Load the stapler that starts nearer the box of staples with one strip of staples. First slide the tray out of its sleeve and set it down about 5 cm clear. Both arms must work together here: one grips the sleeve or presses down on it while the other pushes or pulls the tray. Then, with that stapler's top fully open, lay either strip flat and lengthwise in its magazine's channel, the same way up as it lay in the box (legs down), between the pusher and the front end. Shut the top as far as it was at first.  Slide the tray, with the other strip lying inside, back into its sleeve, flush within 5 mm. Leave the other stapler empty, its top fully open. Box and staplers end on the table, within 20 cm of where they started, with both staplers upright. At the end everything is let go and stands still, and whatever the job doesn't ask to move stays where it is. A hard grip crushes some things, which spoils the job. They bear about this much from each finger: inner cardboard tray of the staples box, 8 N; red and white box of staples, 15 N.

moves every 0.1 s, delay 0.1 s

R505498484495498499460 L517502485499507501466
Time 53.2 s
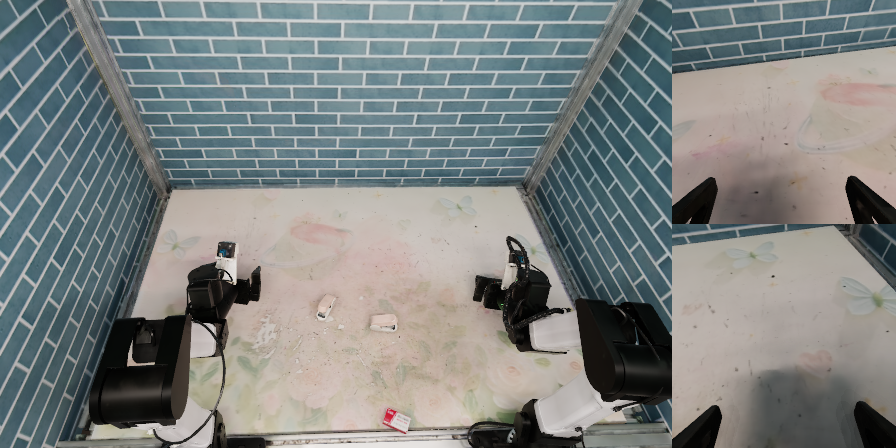C550 R607711382509553584599503487094 L447699383512539591599505485094

R511495469490497497460 L535504469497514502466
R514492456486494496466 L550504457496522503482
R513493451483492496486 L555501454497526504500
R509504446477489499493 L554503454496529505500
R506511442473487501500 L555509451494531506500
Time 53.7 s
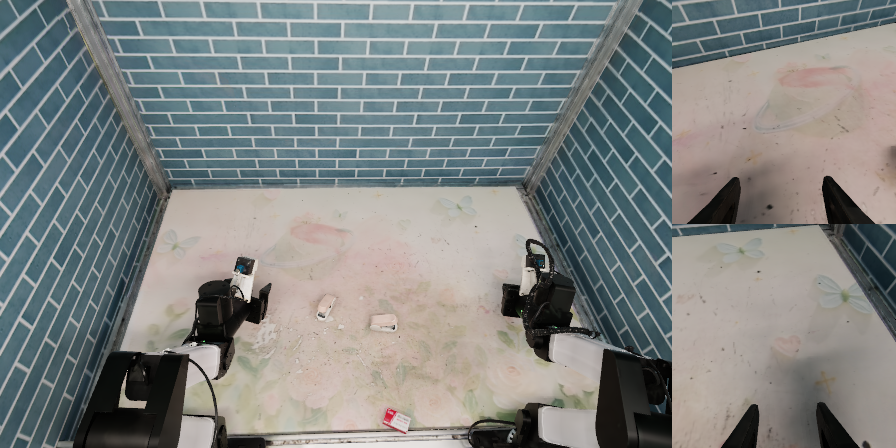C550 R614705369511561578599498488041 L463699369531542585593506463060

R504508443474486504500 L555511449493534506500
R502502445477486507500 L555513447492536506500
R500499445482488511500 L554514445492537506500
R497498444485490515500 L554515444492538506500
R495496445491494517500 L552512445493539505500
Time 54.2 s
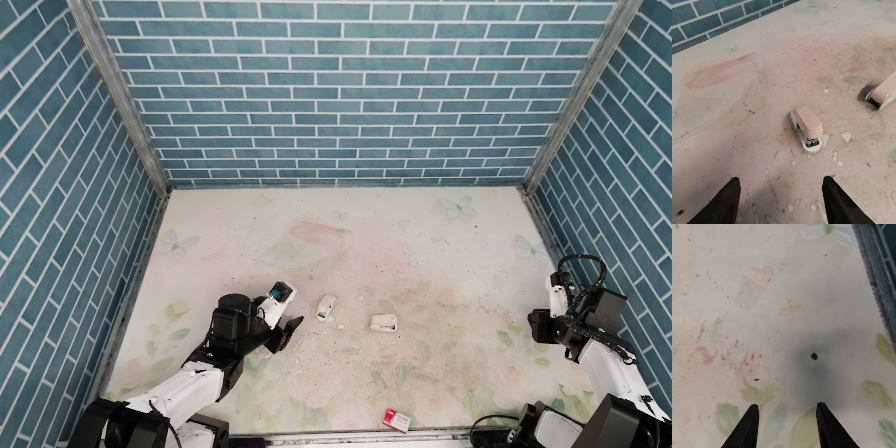C550 R623705348503579561600502492041 L485702351561551561567508427060

R493493448495497518500 L551509447495539504500
R492490452501502518500 L550503450497539502500
R491488456505505518500 L551499453498539500500
R490487463509508515500 L551497454498539499500
R490486470511511513500 L551496453498539498500
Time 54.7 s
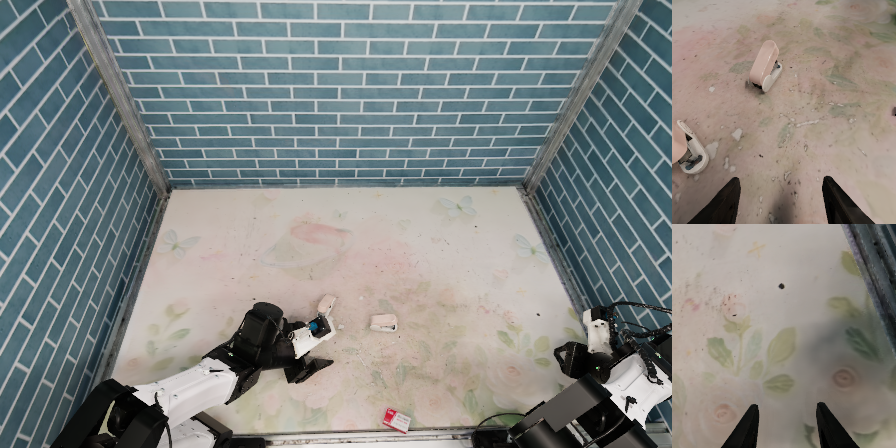C550 R629704327498581559595520475041 L504707331578558522525503403060

R490485477512513509500 L552495451499539496500
R491485480513515507500 L552495450498539495500
R491487483513516506500 L552495449498538495500
R490490484513517506500 L553493450499537494500
R489492486513518506500 L543499459499529494500
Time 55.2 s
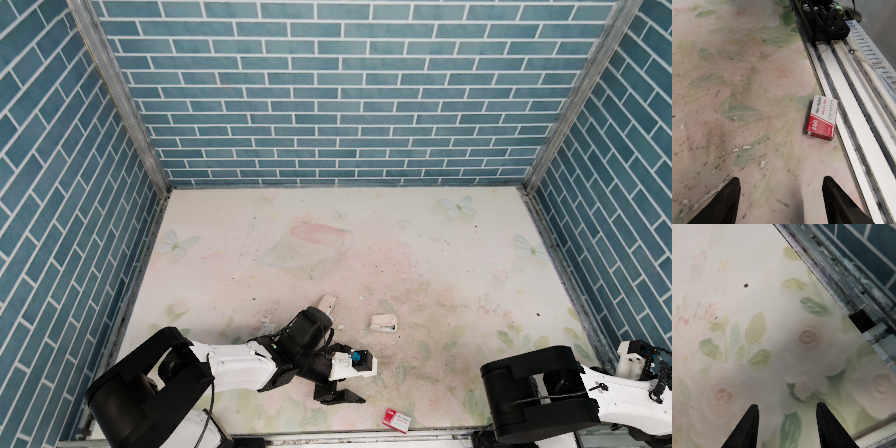C550 R632700315514575565583527452041 L524710312579558480477498403060

R490492488512519505500 L531507469499522495500
R489492497511511505500 L517505482499513496500
R488494506509503504500 L511497492500508495500
R488495511508498504500 L510489497500506493500
R489496511508498504500 L509488498500505494500
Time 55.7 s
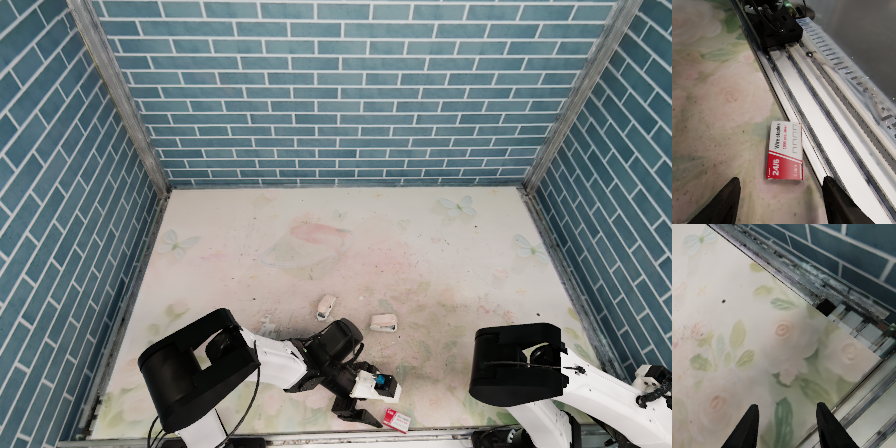C550 R633699309526572565574529439041 L530714305575558467462497407060

R489496510507498504500 L507490497500504495500
R489496510507498504500 L506491497500504496500
R491497508506499504500 L505493497499503497500
R493498506504500503500 L503495498499503498500
R496499503503500502500 L501498498
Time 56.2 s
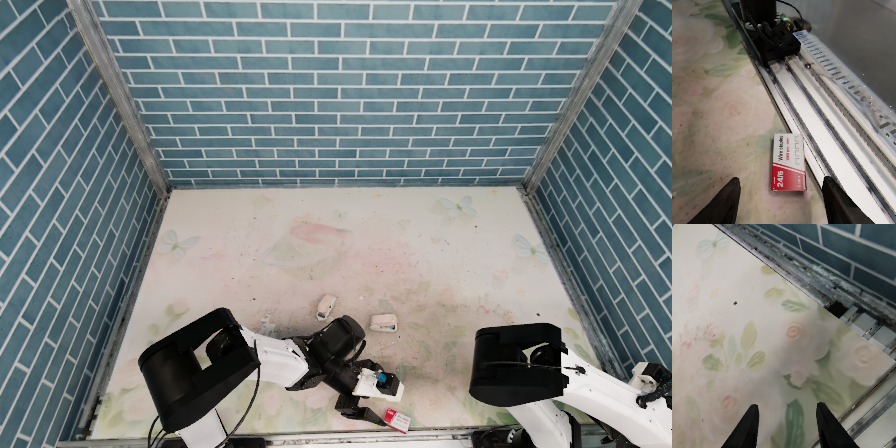C550 R631698311523569569574534442041 L532711305576554465459499409060

R498500501 L499501498
L498502499
L498503499
L498503499
L499502499
